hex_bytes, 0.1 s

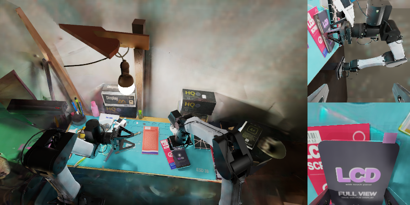R 158 812 409, -1 100 0, 97 1 25, 73. L -81 689 382, 100 2 -6, 2 -100 1, 91. Camera 846, 2 74 67, 100 -3 0

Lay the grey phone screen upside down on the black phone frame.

8008008008008008004B9800800800800800800077
